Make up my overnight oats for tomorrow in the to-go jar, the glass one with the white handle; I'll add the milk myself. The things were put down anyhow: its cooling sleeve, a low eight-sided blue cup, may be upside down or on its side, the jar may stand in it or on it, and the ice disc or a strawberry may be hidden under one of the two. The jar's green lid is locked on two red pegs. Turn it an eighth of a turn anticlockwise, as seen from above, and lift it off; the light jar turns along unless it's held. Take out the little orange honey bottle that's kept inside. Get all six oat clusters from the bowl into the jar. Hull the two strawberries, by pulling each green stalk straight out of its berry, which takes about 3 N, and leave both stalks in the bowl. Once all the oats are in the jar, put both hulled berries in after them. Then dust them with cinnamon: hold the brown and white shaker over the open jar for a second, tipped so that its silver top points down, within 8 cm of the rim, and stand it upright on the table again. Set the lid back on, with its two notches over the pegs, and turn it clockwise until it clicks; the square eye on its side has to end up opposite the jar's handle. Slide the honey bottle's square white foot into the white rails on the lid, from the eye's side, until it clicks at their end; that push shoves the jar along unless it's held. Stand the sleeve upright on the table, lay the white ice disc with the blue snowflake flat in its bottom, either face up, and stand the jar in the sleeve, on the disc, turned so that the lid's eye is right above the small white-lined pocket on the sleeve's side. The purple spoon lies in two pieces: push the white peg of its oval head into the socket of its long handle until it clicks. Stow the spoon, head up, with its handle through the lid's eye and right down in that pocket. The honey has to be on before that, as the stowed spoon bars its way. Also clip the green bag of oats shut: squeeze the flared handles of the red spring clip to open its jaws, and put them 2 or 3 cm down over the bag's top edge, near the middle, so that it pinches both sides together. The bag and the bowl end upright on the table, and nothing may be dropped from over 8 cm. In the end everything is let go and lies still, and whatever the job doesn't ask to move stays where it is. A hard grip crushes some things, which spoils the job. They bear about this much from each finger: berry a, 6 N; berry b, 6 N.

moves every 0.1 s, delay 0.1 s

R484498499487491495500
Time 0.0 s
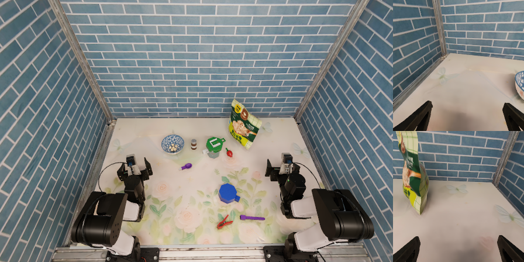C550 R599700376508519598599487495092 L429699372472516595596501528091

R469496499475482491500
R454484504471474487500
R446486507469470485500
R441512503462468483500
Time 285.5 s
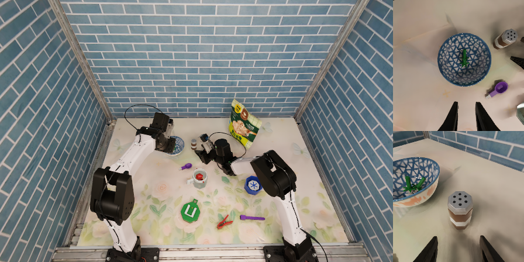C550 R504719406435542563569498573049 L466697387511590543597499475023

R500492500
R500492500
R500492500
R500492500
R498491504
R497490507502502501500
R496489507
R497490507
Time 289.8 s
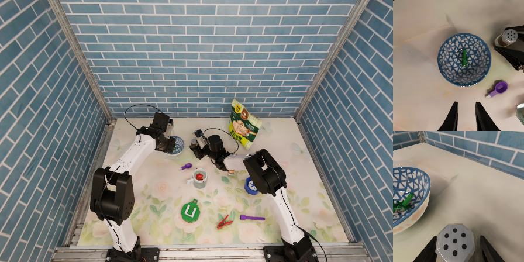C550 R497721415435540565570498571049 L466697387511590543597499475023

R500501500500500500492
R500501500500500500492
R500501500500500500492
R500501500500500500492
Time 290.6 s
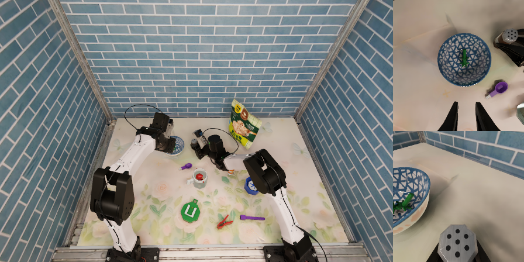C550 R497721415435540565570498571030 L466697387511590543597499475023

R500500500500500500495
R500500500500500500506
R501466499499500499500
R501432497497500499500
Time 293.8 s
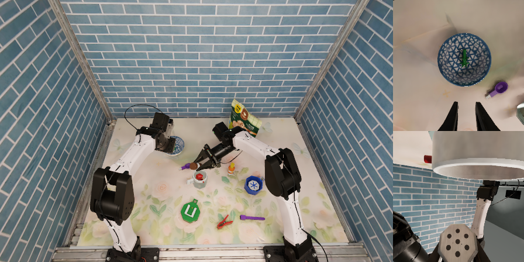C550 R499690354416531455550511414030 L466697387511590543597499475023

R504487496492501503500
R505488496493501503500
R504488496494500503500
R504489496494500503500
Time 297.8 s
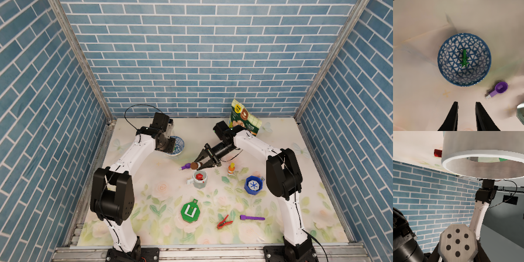C550 R500689355417536458552523418030 L466697387511590543597499475023

R502466497556489505500
R502473499556490503500
R502479503555490502500
R502484507556491501500
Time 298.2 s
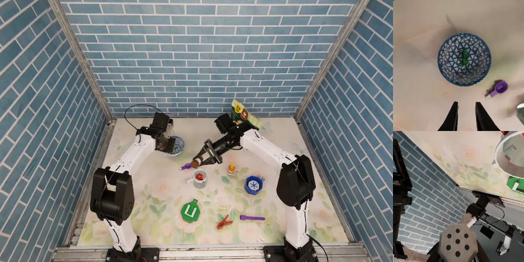C550 R500681356419551471557561445030 L466697387511590543597499475023

R502484510557491501500
R501481519555492501500
R498475529554493501500
R495481542556494501500
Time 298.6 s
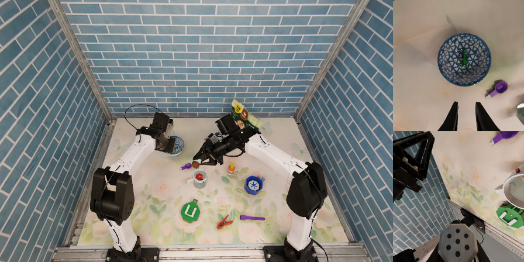C550 R500680359421560490561577483030 L466697387511590543597499475023

R495489547558494499500
R494510557560494497500
R493528565561495495500
R493535573561496492500
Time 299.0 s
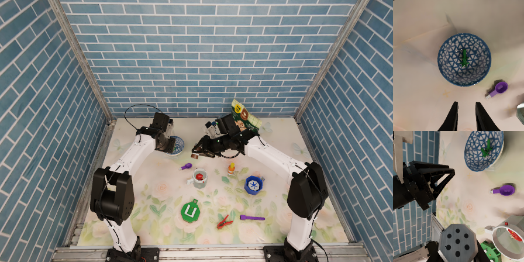C550 R499683374422561514562574524030 L466697387511590543597499475023

R493538579560497490500
R496535580560499488500
R499527579561500487500
R503527578560502485500
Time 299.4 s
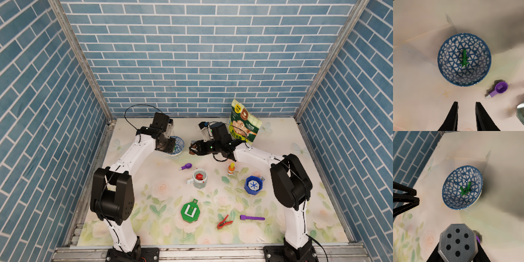C550 R496701394427557537566547559030 L466697387511590543597499475023

R505531576558503483500
R506517554543503487500
R505496534529502493500
R503469522521501499500
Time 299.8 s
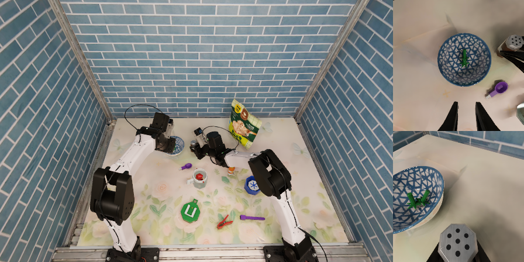C550 R496720409435551556569509571030 L466697387511590543597499475023

R500460517517501502500
R501476514513502503500
R502491512511502503500
R502503511509502503500
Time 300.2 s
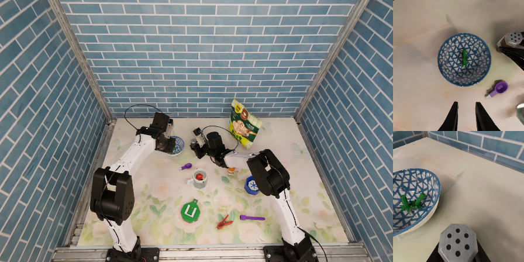C550 R496717412435546560569502572030 L466697387511590543597499475023

R503518509507502502500
R504516507506502501500
R504505506506502501500
R506501504504502500500
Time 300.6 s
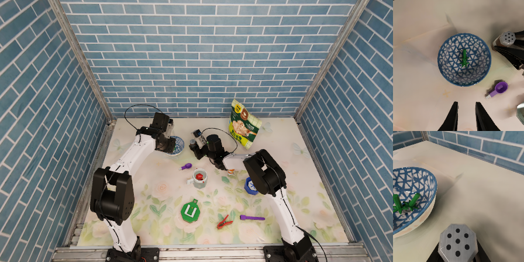C550 R495721413434542562569500573030 L466697387511590543597499475023

R506502503503502500500
R506502503503502500500
R506502503503502500500
R506502503503502499500
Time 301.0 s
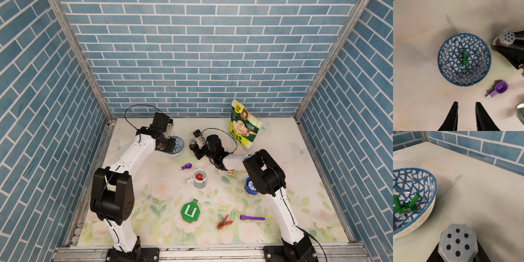C550 R495721414434541563569500573030 L466697387511590543597499475023

R507502503503502499500
R507502503503502499500
R506502503502502500500
R506502503502502500500
R506502503502502500500
R507502503502502499500
R507502503502502499500
R506502503
R506502502
R506501502
R506502502
R506502502
R506502502
R506502502
R506502502
R505502502
R505502502
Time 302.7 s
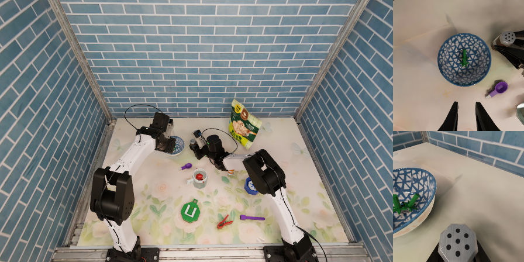C550 R495721414434540563569499573030 L466697387511590543597499475023

R503501501
R502501501
R502502500
R501502500
R501501500500500500526
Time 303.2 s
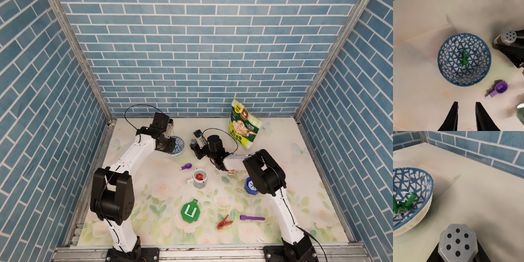C550 R496721414434540564569499572030 L466697387511590543597499475023

R501502500500500500526
R501501500500500500517
hold
hold
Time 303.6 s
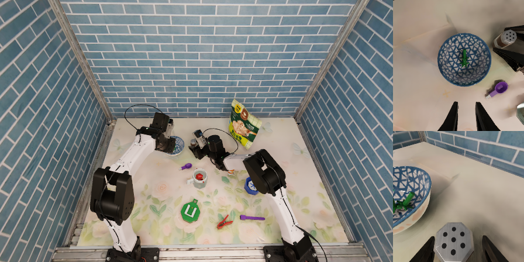C550 R497721415435540564570499572055 L466697387511590543597499475023

hold
R509470488 L511498496508509487500
R519440477499500499500 L522495491517518475500
R522416475499500499506 L527497478524527468507
R517388483503500502506 L526489476531531466507
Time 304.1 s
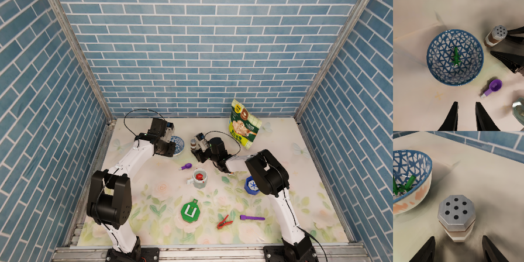C550 R501722409437547562570500572057 L469701383524586544594490469024

R503396472502492496515 L528486473538534468508
R494429451495485486512 L529487468542537470500
R486466428489476475513 L527492458546538474500
R480485411487470470507 L525493452550539476500
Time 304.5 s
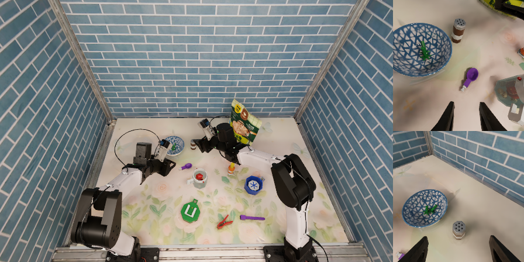C550 R504691404436546561567494574074 L474708370559563551577473442033

R481495398487465468510 L522500443551538480500
R488496396488463469506 L519508437550537483500
R496498397490462470509 L513504452538527488500
R500499399491461472506 L509495467528519492500
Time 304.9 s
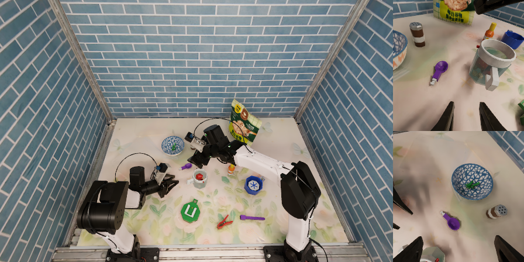C550 R495692378439571534536487592086 L479717354583534545553481417033

R504507399492460474500 L506482484523512495500
R507513399491460476500 L504476496520507497500
R510519402491460478500 L502484496513505498500
R511523406491461479500 L501491494507504499500
